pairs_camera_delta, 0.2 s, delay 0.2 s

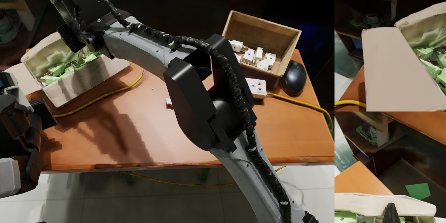R -249 -216 620, -60 -28 75, 70 -64 32, 0. L -334 -22 577, -36 -52 77, 92 -35 19, 0. Camera 564, 1 -46 -89

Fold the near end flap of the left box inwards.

R: position x=+0 y=+5 z=+4 rotation rx=-1.0 ry=+0.6 rz=-0.9 | L: position x=+1 y=-5 z=-14 rotation rx=-2.6 ry=+0.9 rz=-0.5
